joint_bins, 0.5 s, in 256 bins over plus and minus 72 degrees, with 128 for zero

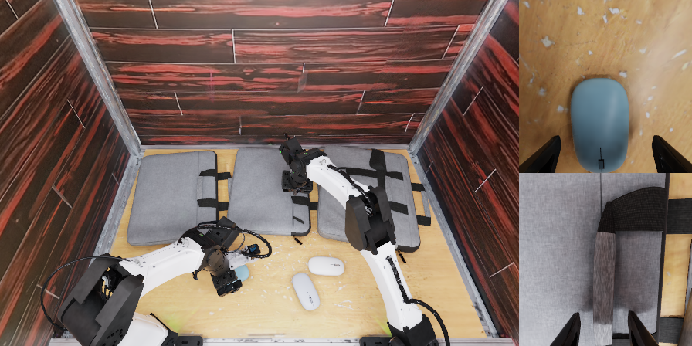R joints 28 143 127 -57 6 30, 497 -63 52, 31 4 -95, -5 -100 -6, 46. L joints -35 82 40 -37 8 31, 190 145 38, 7 -22 -97, -92 -39 2, 83. Camera -124 50 905, 63 1 -78, 1 -100 -1

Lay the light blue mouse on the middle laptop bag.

128 131 129 131 128 128 108 128 131 126 135 128 128 220
